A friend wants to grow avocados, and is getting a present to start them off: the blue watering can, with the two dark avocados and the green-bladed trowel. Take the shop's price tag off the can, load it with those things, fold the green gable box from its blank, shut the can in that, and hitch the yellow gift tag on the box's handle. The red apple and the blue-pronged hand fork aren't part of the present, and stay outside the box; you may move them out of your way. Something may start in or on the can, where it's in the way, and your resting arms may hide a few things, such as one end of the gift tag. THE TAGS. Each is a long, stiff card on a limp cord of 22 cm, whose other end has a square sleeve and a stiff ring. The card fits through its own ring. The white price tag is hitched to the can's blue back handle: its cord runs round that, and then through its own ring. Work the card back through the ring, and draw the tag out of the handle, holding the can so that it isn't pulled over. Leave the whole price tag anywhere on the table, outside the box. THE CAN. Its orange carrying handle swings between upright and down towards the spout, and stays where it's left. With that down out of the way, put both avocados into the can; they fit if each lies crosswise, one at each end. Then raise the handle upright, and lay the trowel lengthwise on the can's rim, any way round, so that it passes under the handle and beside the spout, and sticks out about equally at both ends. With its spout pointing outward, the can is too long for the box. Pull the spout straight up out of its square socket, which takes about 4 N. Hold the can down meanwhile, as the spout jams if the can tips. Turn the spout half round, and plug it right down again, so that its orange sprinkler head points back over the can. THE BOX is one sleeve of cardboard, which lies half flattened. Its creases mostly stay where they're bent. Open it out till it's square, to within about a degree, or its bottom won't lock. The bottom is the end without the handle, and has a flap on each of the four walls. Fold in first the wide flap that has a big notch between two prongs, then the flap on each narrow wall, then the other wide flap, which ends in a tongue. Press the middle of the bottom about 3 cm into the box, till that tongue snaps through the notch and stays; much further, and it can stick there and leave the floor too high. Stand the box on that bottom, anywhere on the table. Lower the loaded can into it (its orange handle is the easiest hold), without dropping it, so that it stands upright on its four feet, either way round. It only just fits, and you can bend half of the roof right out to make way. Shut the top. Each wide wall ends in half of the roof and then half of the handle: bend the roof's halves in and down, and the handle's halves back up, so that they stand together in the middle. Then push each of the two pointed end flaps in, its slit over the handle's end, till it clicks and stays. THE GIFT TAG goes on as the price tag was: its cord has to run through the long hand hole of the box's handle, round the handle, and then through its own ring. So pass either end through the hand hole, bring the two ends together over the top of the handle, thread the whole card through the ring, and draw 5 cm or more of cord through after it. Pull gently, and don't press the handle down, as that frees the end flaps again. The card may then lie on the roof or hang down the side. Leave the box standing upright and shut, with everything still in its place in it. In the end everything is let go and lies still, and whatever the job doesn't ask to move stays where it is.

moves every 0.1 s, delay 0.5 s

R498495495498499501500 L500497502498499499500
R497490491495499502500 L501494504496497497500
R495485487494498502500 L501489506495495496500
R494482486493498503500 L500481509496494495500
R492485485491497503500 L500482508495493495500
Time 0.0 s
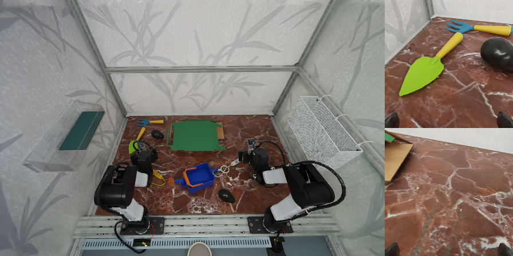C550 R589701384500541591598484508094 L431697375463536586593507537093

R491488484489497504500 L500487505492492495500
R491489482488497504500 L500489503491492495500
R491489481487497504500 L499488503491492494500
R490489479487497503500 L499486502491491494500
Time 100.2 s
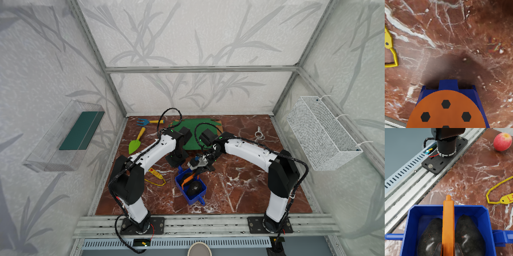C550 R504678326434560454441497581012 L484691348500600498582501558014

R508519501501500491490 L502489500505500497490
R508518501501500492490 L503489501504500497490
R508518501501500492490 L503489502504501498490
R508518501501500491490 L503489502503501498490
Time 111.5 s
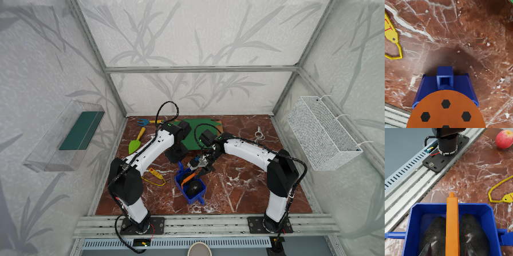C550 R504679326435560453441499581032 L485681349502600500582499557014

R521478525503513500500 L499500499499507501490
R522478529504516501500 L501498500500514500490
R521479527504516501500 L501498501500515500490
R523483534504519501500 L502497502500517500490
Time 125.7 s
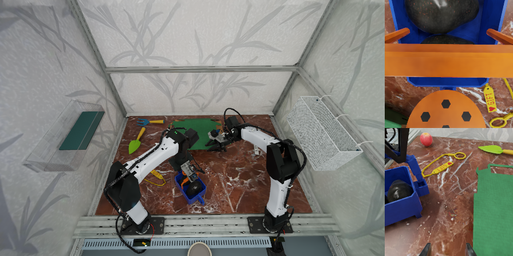C550 R522682369411543483481499598032 L494683338501600503419502441014

L503503504
L503504504
L503504504
L504504504
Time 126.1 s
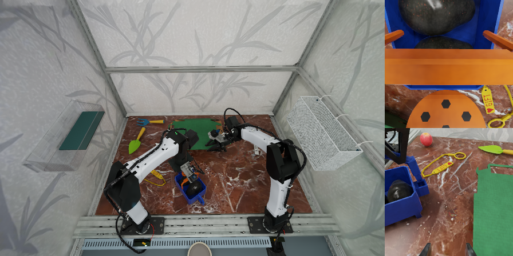C550 R522682369411542483481499598032 L494684337500600501419501441014

L504505504
L504506505
L504507505
L504507505
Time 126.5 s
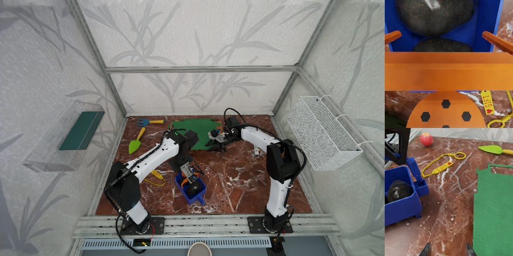C550 R522682369411542483481499598032 L494684337499600501419500441014

L504507504
L504507504
L504507504
L504507504
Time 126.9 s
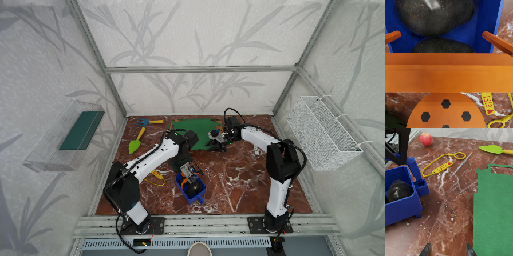C550 R522682369411542483481499598032 L494685337500600502419501441014

L504507504
L504506503
L504505502
L505504501
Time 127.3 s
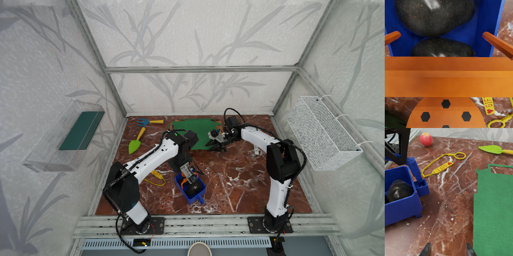C550 R522682369411542483481499598032 L494685337500600502419501441014

L506504500
L506504499
L506503499
L506503500
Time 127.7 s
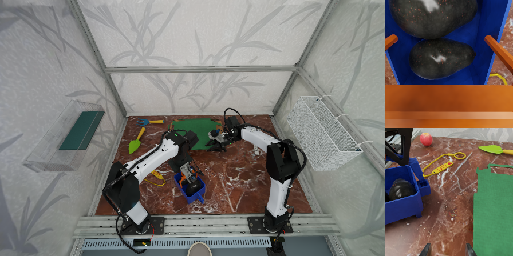C550 R522682369411542483481499598032 L493685338498600504419501441014

L506503499498500498490
L506503499498500498490
L506503499498500498490
L506503499498500498490
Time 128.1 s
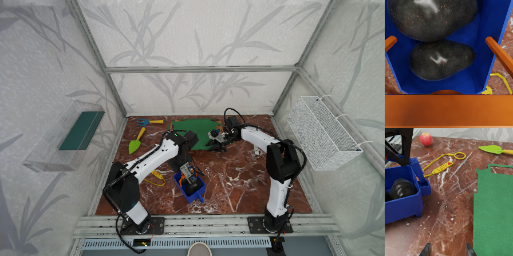C550 R522682369411542483481499598032 L493685338498600504419501441014

L506502501498500498490
L506501502498500498490
L505501502498500498490
L504501501498500498490
L504501499498500497490
L504501498498500497490
L505501497498500497490
L506501496498501497490
L506501495498500497490
L506501496498500497490
